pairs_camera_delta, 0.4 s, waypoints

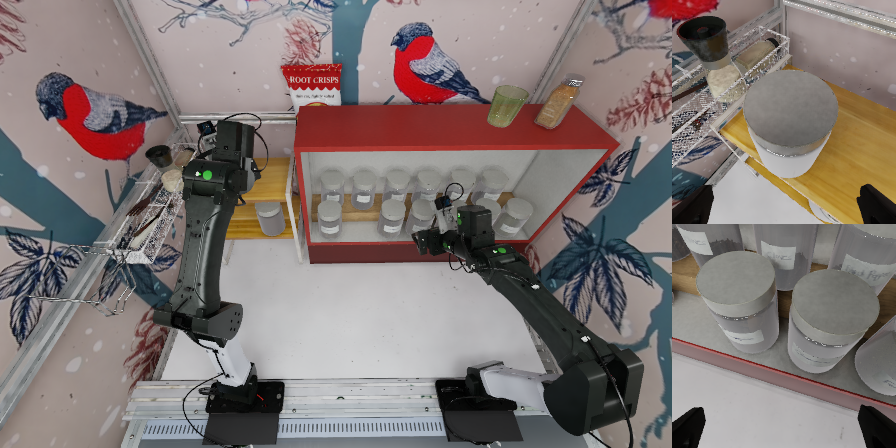R 269 23 794, -26 -21 94, 95 -24 21, 91. L -274 -122 666, -50 -21 84, 81 -45 37, 91. Camera 883, 0 -65 -76

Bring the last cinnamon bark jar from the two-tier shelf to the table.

R: position x=+67 y=+35 z=-13 rotation rx=+9.9 ry=-24.0 rz=-17.0 grip=+1 | L: position x=+1 y=+1 z=+4 rotation rx=-0.8 ry=-0.4 rz=+0.1 grip=+1
